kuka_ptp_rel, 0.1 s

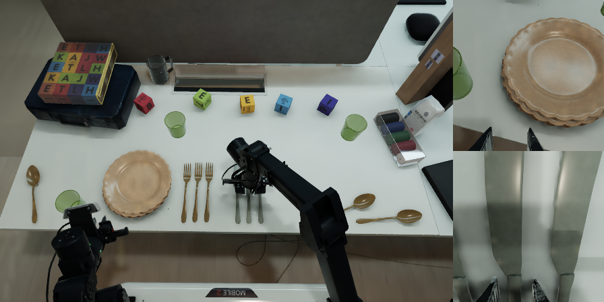R joints 34 129 106 -67 1 34, 353 -52 14, -5 0 -100, 1 -100 0, 23. L joints 15 24 31 -43 1 1, 206 357 154, 77 20 -61, 26 -97 1, 24. Camera -2 4 958, 47 2 -88, 3 -100 -1

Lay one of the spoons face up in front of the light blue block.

R: PTP_REL {A1 -0.03, A2 0.03, A3 -0.01, A4 0.03, A5 0.08, A6 -0.04}
R: GRIP(24.2)
L: GRIP(24.4)
